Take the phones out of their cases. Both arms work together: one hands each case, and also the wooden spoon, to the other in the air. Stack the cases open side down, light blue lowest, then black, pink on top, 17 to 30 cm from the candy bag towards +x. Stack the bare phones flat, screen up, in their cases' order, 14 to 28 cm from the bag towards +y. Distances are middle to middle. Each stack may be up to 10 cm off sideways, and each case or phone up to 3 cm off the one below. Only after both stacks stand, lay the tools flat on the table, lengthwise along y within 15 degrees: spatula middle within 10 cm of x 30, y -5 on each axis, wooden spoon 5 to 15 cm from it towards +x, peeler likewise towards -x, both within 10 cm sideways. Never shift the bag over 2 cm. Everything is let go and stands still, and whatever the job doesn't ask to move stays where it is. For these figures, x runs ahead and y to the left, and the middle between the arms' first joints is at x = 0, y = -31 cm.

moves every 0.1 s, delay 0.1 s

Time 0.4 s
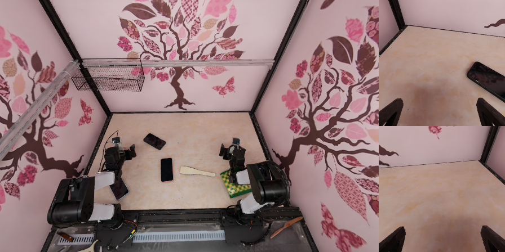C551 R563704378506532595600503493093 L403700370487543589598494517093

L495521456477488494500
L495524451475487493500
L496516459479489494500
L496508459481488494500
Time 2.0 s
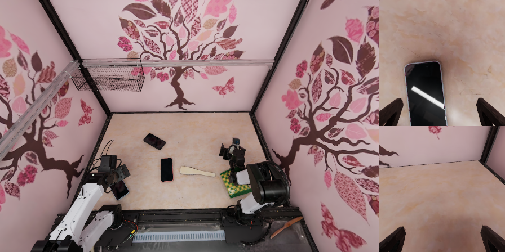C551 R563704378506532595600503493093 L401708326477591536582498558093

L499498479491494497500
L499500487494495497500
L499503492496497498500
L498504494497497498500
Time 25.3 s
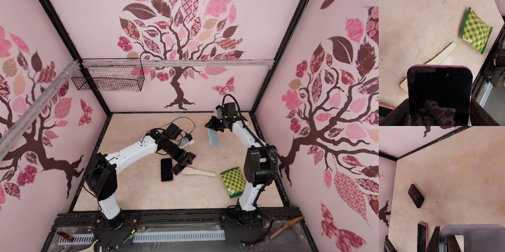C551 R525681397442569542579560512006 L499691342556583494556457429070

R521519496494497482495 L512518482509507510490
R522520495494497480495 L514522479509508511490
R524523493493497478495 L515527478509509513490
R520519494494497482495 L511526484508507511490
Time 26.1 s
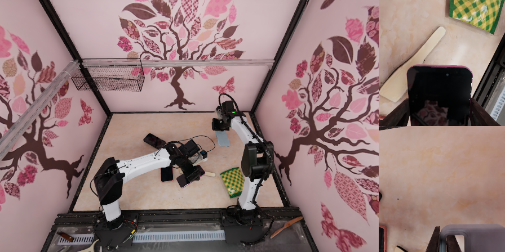C551 R538691400471587540596525515006 L509701327537593499546480413070

R525533495494497480495 L516523483510508512490
R523532494494497482495 L515521487509507511490
R521540493494497485495 L512526486508507511490
R519547492494498489495 L509530488507506511490
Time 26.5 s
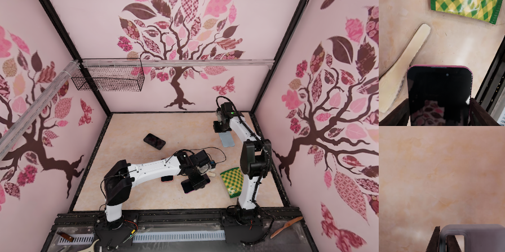C551 R544697400485591539598509518006 L515705320530595503539490408070

R519553492495498491495 L508533489507505511490
R514543494496499493495 L507528492506504509490
R510538496497499496495 L505527496505503507490
R508531499498500498495 L503524500504501504490
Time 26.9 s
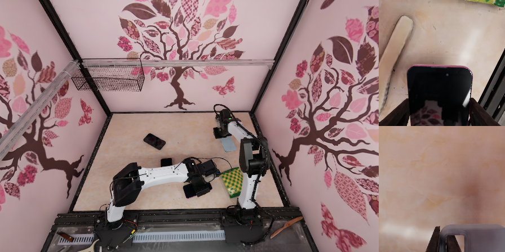C551 R547710399491592537598501521006 L517713316522597504534496406070

R507529498 L503523503504500503490
R507530495496501499495 L501526503503500503490
R506527494496501499495 L498530501502500504490
R505522493496501500495 L495529499501500505490
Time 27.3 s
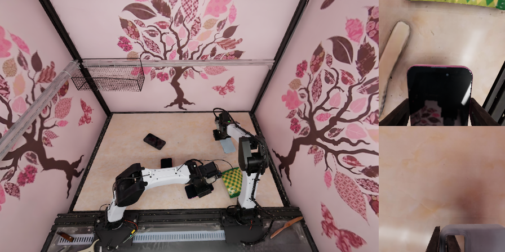C551 R548716400492592539598500521006 L520715317525597507534498406070

R505520493496501500495 L493529498501500506490
R504519492495501500495 L493527498501500505490
R505518491495501500495 L494524498501500505490
R505519490494501500495 L493525498500500505490
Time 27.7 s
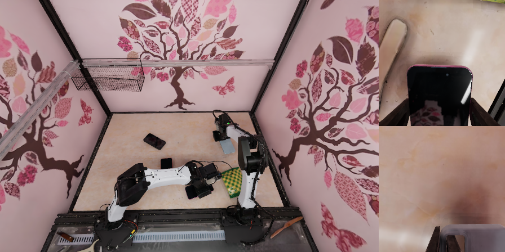C551 R548718401492591540598499521006 L519718317524597507534498406070

R505520489494501500495 L493525498500500505490
R505520490494501500495 L493525498500500505490
R505520489494501500495 L492525498500500506490
R505518489494501500495 L492524498500500506490
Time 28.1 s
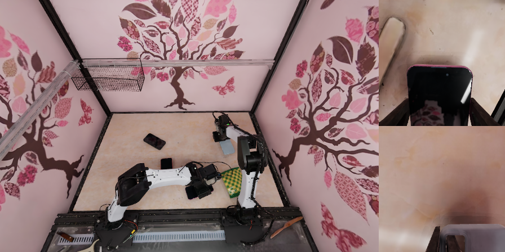C551 R548720401492591540598499521006 L520720317524597507534498406070

R505517489494501500495 L492523498500500506490
R505515490494501500495 L492521498501500505490
R505515489494501500495 L491520498501500505490
R505514489493502500495 L491519497500500505490
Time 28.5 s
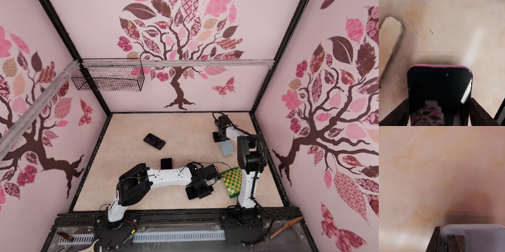C551 R548721401492591540598499522006 L520722317524597507534499406070

R505514489493502500495 L492517497500500505490
R505513489493502500495 L492516498500500505490
R505513489494502500495 L493515498500500505490
R504510489494501500495 L493512498500500504490
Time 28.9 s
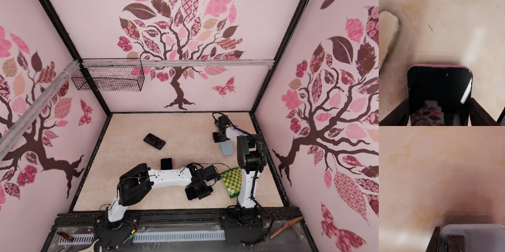C551 R548723401492592539598499521006 L519725317522597507534499406070

R503507490495501501495 L496506499
R501506492496501501495 L497504499
R500504494 L497504499
R499503497 L497504499
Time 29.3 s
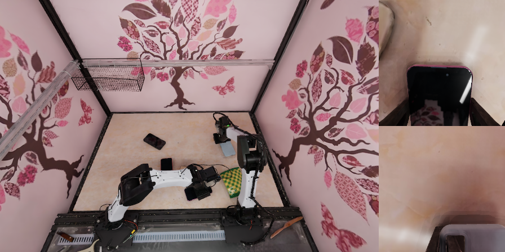C551 R550724399493593536598500520006 L519725317521597508534500406070

R499501498 L497504499
L497503499
L497504499
L497503499
L497503499
L497503499
L497503499
L497504499
L497503499
L497503499
L497503499
L497503499
L497503499
L497503499
R500499501501500500514 L497503499500500502519
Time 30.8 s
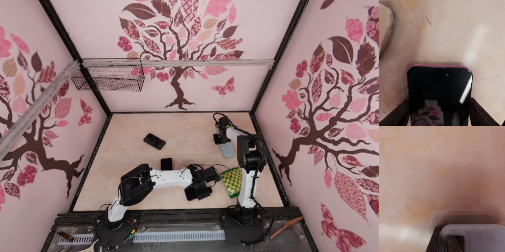C551 R549725398493593535598500520006 L519725317521597508534500406070

R500498501501500500511 L497503499500500502519
R500497501501500500511 L499499500500500501515
R499497501 L501496499500500500500
R500489502502500500500 L504487500500500498500
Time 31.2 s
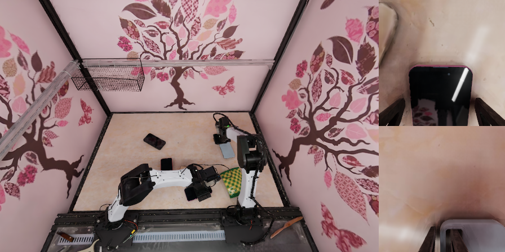C551 R550725398493593535598500520018 L519725318521597509534501406087

R500481503504500500500 L506478500
R500475500504500500500 L501465505500497498506
R501470497504500500500 L497451510501494497506
R501470496503500500500 L498447514501492495500
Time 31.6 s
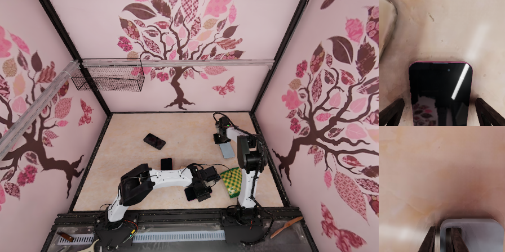C551 R550722398493593536598500520018 L517723317518598508534501406092

R502473490500500500508 L492444521502486494500
R502476485497500499508 L486444530503480493500
R502480485497500499500 L487452528503481494500
R502483490 L483461530504478495500
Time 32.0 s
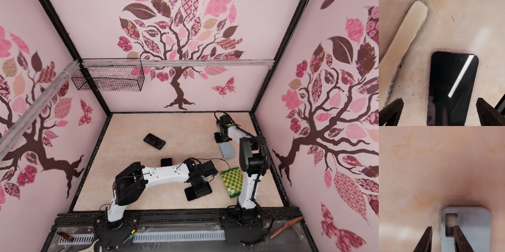C551 R550717395493593535598500520025 L512714323518598511547501412092

R501485496 L480469531504476495500
R501489498 L476473535504473495500
R501489499 L471475538504470495500
R501489500 L470477538504469496500
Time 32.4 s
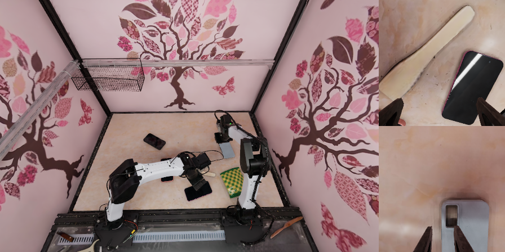C551 R550716394493594534598500520025 L505712331514598516566503425092

R501489500 L470479537504469496500
R501489501 L470479536505470496500
R501491502 L469479535505470496500
R500494502 L469479535505470496500
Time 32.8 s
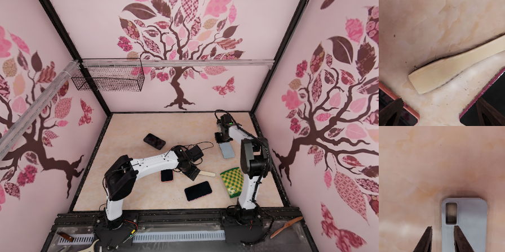C551 R550714393493594535598500520025 L495712342508597521584505447092

R500498502 L469478536505469496500
R500498502 L468479536505469497500
R500498503 L468480535505469497500
R499498503 L469479536506469497500
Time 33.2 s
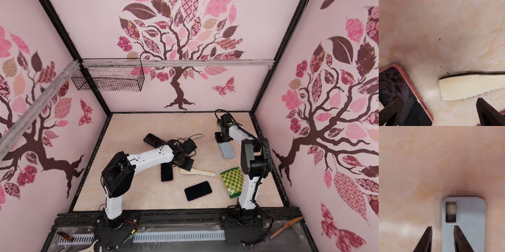C551 R550714394493594535598500520025 L485712351501597525596506473092

R500499502 L470479537506470497500
L471479539506470497500
L471481540506470498500
L470485538505469499500
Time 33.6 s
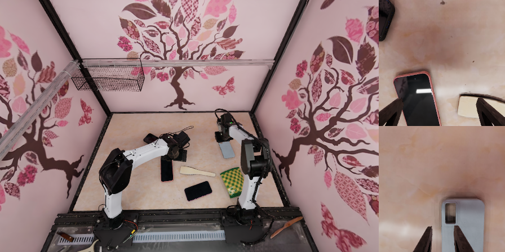C551 R550713394493593535598500520025 L476709362496596528600504502092

L469489536504469500500
L468489535504469500500
L468487536504469500500
L467486536504469500500
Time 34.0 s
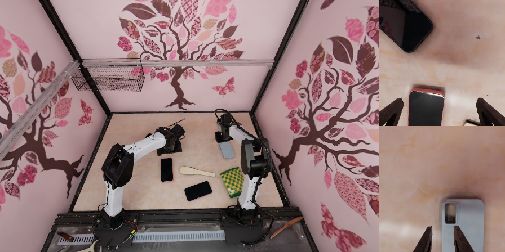C551 R550713394493593535598500520025 L467710372487595527595504530092

L466487535504470500500
L465488533503470500500
L464489531503470501500
L465488531503469501500
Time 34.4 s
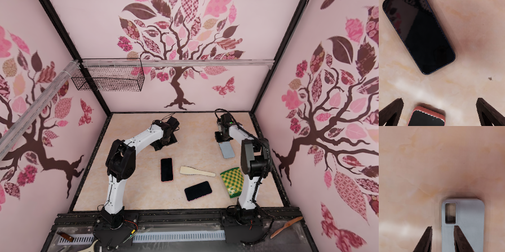C551 R550713394493593535598500520025 L457709383481595524583503556092

L465488530503470502500
L473488519502478502500
L474491515501480502500
L475493511500482502500
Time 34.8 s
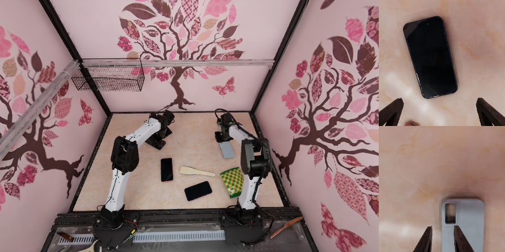C551 R550713394493593535598500520025 L449709391475595520567502574092

L477494515501483501500
L477495512501485502500
L480497508501488502500
L485497505501492502500
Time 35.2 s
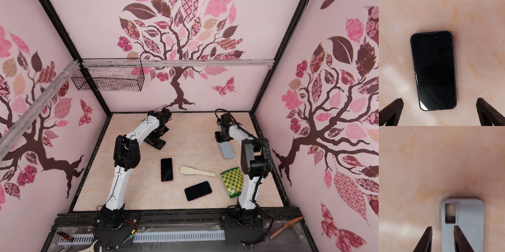C551 R550713394493593535598500520025 L444711396472595517556502583092

L488497504501494502500
L489497504501495502500
L488498505501496502500
L488498506502496501500
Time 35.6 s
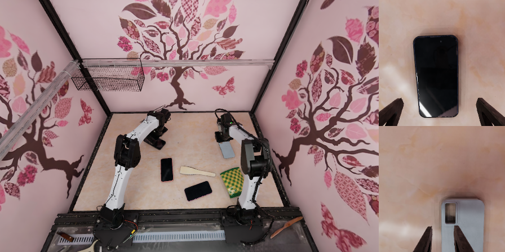C551 R550713394493593535598500520025 L443713396471595515554503584092

L489498507502496501500
L490497506502496501500
L491497504501497502500
L493496503501497502500
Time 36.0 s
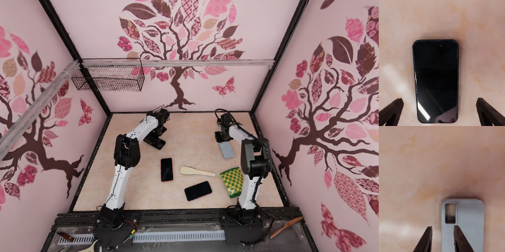C551 R550713394493593535598500520025 L442714397471595515553502585092

L493494503502498501500
L493493503502498501500
L493492503502498501500
L494492501
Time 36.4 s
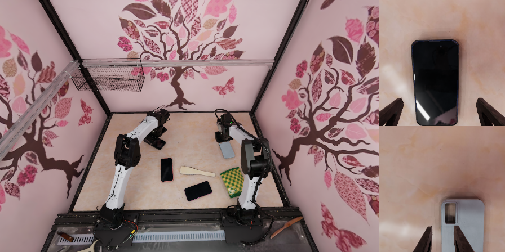C551 R550713394493593535598500520025 L441715397471595515552502585092

L495492501
L498493500
L500493500
L500493500
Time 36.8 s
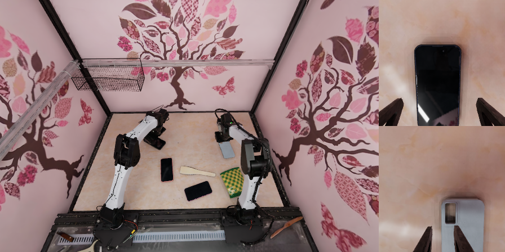C551 R550713394493593535598500520025 L440715397470594515551503586092

L501493501
L501494501
L501494502
L501496501
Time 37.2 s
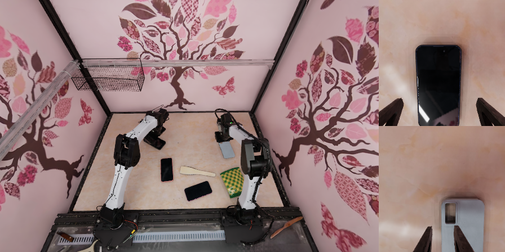C551 R550713394493593535598500520025 L440714397470594515551503586092

L501496501
L501497501
L501497501
L500497500
L500497500
L500498500
hold
